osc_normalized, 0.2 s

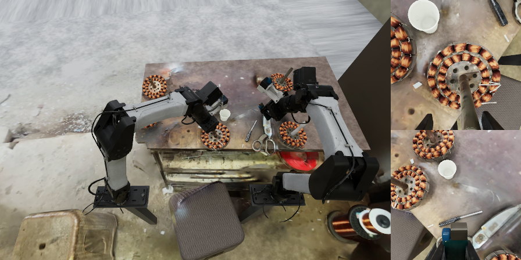R 281 -258 206, 41 39 -82, 69 -73 -1, 21. L 262 -46 128, 19 -34 -92, -81 -58 5, 50. Camera -198 22 862, 51 -1 -86, -1 -100 0

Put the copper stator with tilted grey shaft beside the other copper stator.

[0.000, 0.000, 0.000, 0.000, 0.000, 0.000, 1.00, 0.004, -0.008, -0.033, -0.008, 0.005, 0.005, -0.05]
